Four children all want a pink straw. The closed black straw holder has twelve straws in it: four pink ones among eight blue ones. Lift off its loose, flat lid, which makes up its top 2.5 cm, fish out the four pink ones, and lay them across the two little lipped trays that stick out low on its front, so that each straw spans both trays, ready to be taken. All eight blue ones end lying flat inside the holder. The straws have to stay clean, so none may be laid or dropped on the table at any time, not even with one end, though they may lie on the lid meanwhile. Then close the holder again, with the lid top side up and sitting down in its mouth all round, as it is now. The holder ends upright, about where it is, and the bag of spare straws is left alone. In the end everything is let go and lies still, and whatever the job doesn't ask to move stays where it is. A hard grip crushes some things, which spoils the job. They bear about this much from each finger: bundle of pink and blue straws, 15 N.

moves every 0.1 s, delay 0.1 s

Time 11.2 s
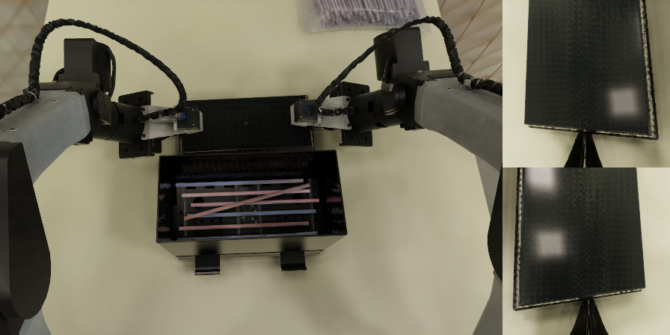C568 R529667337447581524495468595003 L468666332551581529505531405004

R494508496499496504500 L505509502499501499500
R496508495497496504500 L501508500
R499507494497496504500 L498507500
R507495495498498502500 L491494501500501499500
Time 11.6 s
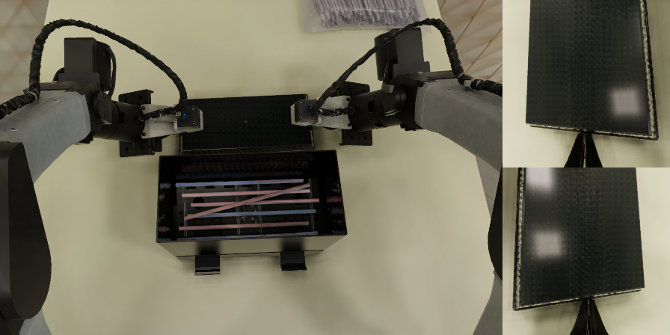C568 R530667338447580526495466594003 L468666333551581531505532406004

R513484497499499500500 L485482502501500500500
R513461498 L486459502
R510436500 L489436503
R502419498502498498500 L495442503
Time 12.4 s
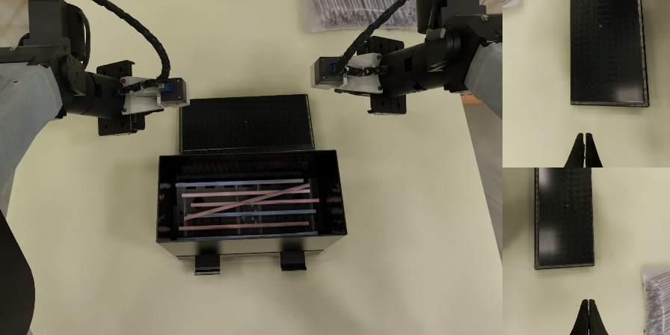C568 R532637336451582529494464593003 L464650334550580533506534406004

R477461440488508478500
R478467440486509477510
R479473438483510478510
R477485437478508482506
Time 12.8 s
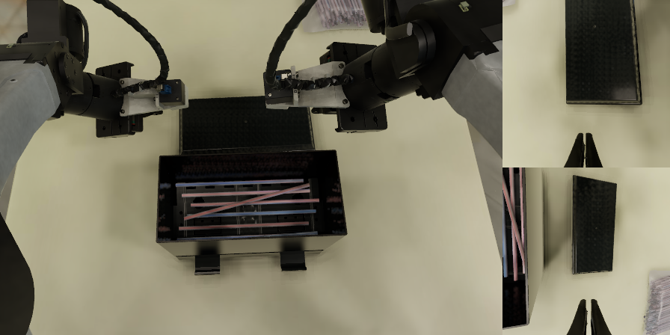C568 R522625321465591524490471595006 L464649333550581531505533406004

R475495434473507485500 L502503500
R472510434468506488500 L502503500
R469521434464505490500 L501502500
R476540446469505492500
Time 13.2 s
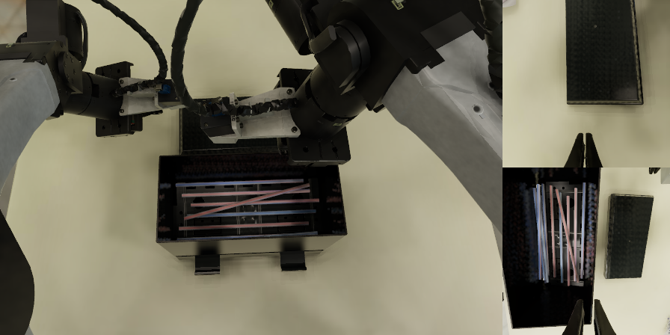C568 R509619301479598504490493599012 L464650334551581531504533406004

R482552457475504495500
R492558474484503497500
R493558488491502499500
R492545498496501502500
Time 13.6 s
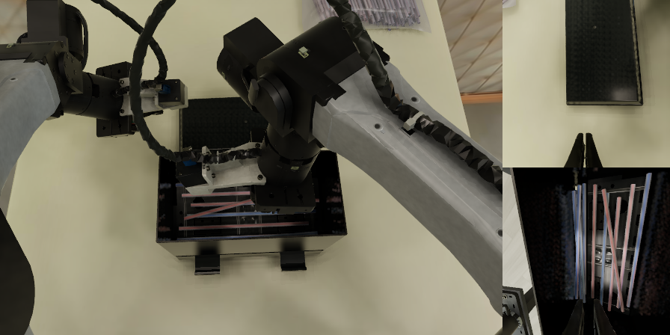C568 R505632289486598483493516598012 L464650334551580531504533406004

R490535502499500503500
R490522502499500503500
R492514500
R494509498497499501500
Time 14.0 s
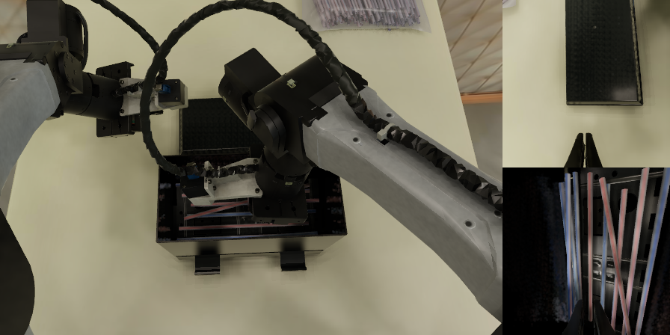C568 R504643289485597483495516599012 L464650334551580531504533406004

R496508496496499500500
R497508494495499500500
R497508494495499499500
R498506494496499499500
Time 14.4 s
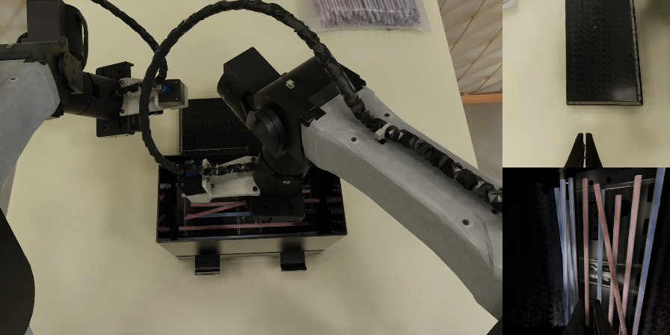C568 R504644289484597483495516599012 L464650334551580531504533406004

R499503495
R500500497
R501499498
R501499498
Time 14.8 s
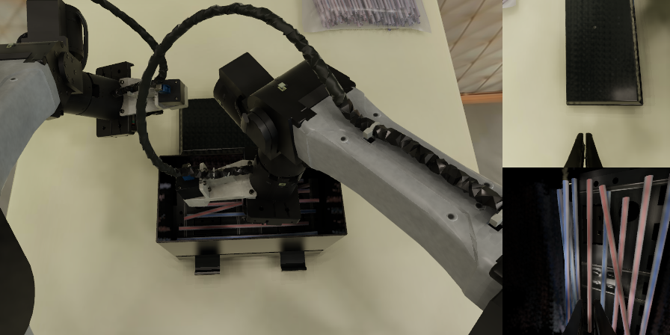C568 R503645288484597481494518598012 L464650334551580531504533406004

hold
hold
hold
hold
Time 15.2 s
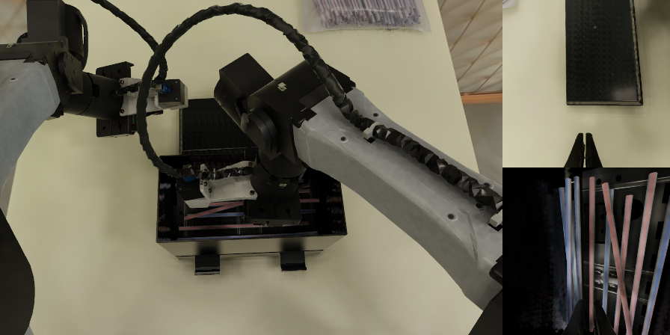C568 R503645288485597480495519598012 L464650334551580531504533406004

hold
R500506501
R500511500
R500515500
R500513501
R498512503
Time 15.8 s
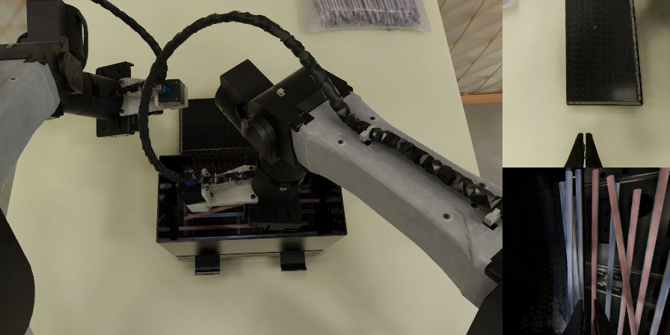C568 R504648287486597479495520598012 L464650334551580531504533406004

R498512503
R498513502
R499514502
R498511503
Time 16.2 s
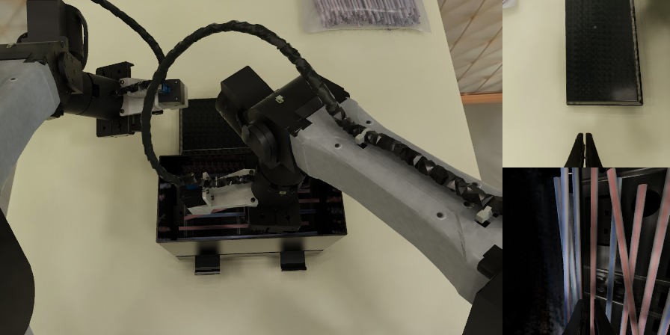C568 R504650287485597480494520598012 L464650334551580531504533406004

R499510503
R499509503
R499508502
R499507502
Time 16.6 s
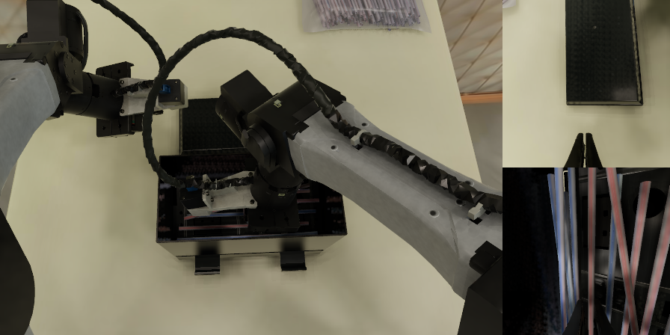C568 R503652287485597480494519598012 L464650334551580531504533406004

R499505502
R500505502
R500505501
R500504501
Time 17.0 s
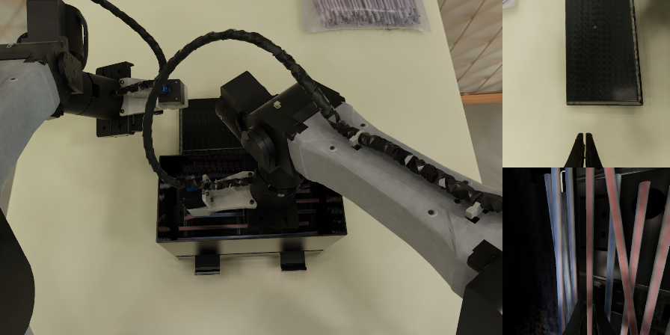C568 R503652287485597480494519598012 L464650334551580531504533406004

R500503501
R500503501
R500503501500500500495
R500503501500500500495
R500503501
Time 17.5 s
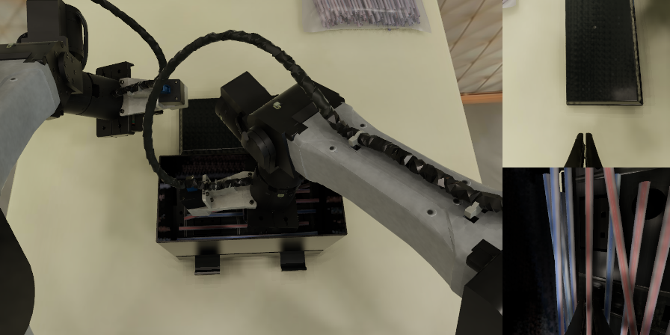C568 R503653288485597480494519598007 L464650334551580531504533406004

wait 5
R500497500
R500493500
R500472500501500500500
R501451500502500500500
R500442501510500501500
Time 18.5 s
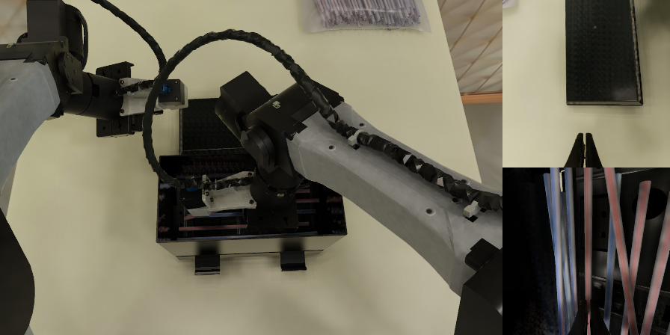C568 R503653287485597480494519598005 L464650334551580531504533406004

R502443499517500501500
R506450496522500500500
R507455498525501500500
R507462503527502501500
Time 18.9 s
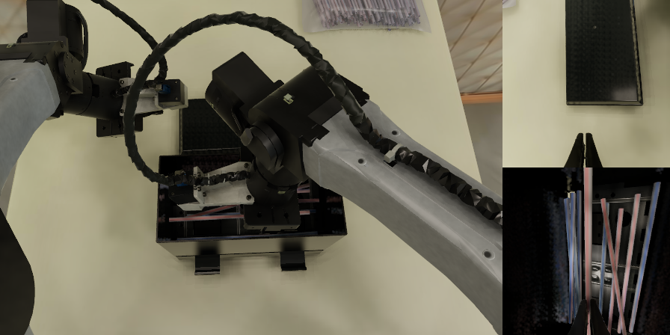C568 R502639287484598493492506600005 L464650334551580531504533406004

R505465507528503501500
R503464509529503502500
R501462512531503503500
R502461512531503504500
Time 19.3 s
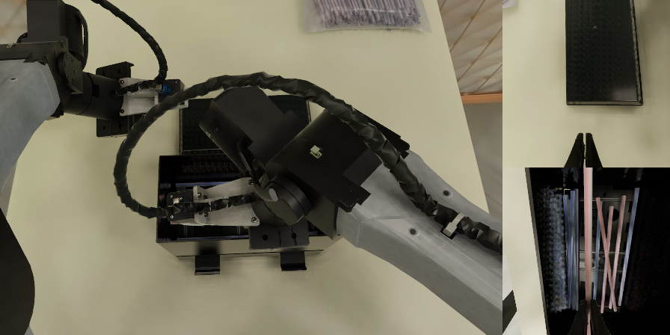C568 R503633286484598514491484598005 L464650334551580531504533406004

R503460513531503504500
R502465513524504504500
R501471512517504504500
R501477511512504504500
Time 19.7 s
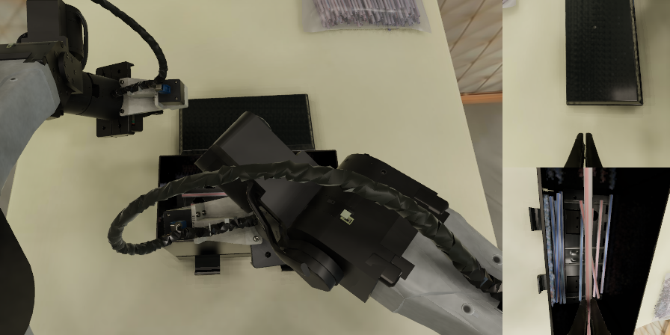C568 R503627287483592534490464593005 L464650334551580531504533406004

R502481508509503504500
R502482506507503504500
R502481505507502504500
R501482504506502504500
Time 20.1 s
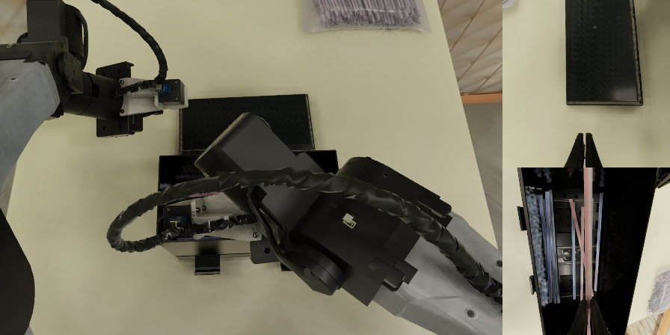C568 R503626288483591539492460591005 L464650334551580531504533406004

R500487503504501503500
R499493502
R498497501
R498498501
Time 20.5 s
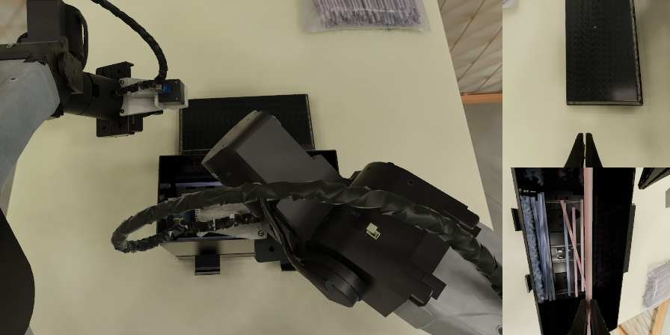C568 R504622289482589542494456590005 L464650334551580531504533406004

R498498501
R498498501
R498498500
hold
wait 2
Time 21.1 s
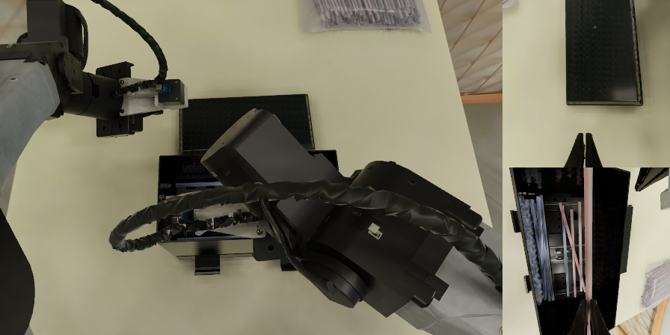C568 R503621289481588543494455589005 L464650334551580531504533406004

hold
hold
hold
R500502500
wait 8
R502501477502500500500
R503502455504500500500
R505518446505500500500
R510532453506503501500
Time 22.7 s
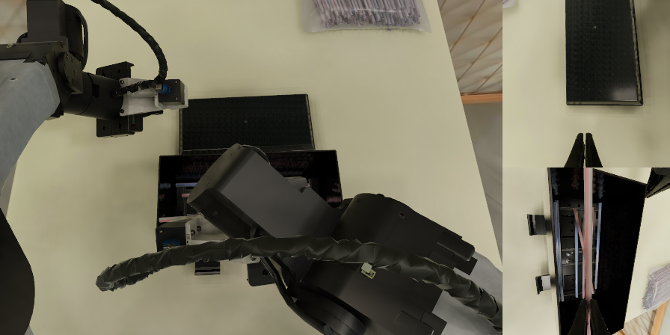C568 R502622283480588543492455589005 L464650334551580531504533406004

R511548479506506501500
R506555498507507501500
R500552512507506504500
R494547517507504506500
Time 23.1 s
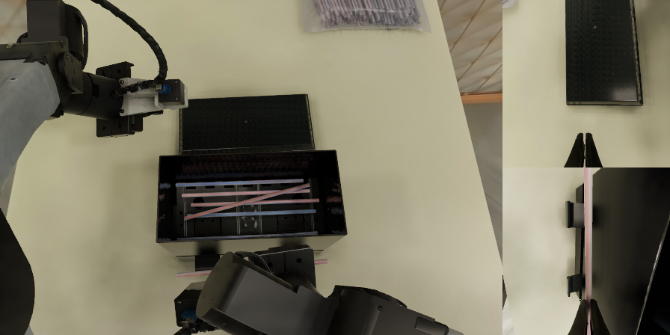C568 R506639270484588545490453588005 L464650334551580531504533406004

R492542517506502506500
R492537517505501505500
R494526515505500505500
R495520512504500504500
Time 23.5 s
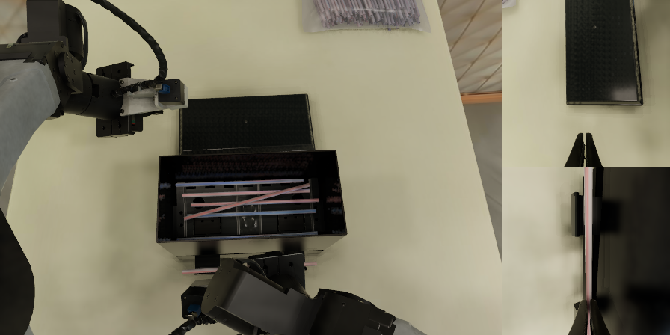C568 R505653273483586548492451587005 L464650334551580531504533406004

R497511508503500503500
R499506505502499502500
R502504503
R504505502
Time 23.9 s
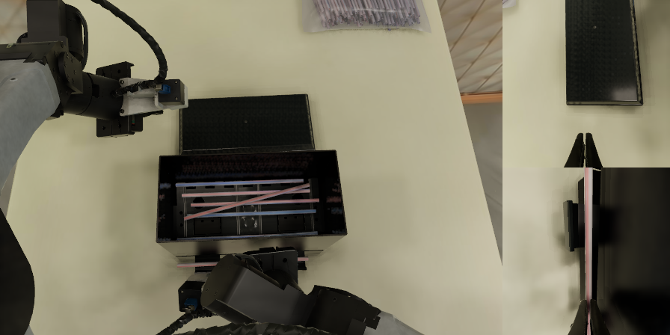C568 R503656275480585550494448586005 L464650334551580531504533406004

R505506500
R506506500
R505505499
R502501500
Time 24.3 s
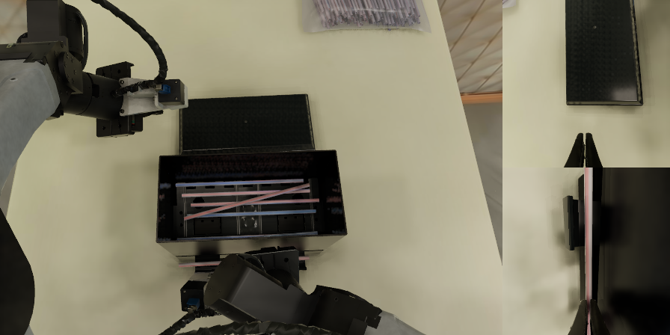C568 R504657275481584550494448585005 L464650334551580531504533406004

hold
hold
hold
hold
